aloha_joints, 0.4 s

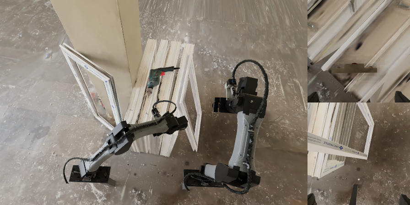R joints -13 78 99 -83 -6 -11, 281 -360 909, 47 -1 -88, -2 -100 0, 93. L joints -64 138 119 -75 -30 -97, 274 -57 654, 42 29 -86, 54 -84 -2, 85. Camera -118 -38 1593, 51 1 -86, 3 -100 1
[-1.112, 2.408, 2.070, -1.312, -0.525, -1.696, 0.91, -0.235, 1.363, 1.726, -1.451, -0.103, -0.188, 1.00]

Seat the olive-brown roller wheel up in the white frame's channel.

[-1.080, 2.390, 1.974, -1.207, -0.519, -1.667, 0.91, -0.235, 1.363, 1.726, -1.451, -0.103, -0.188, 1.00]
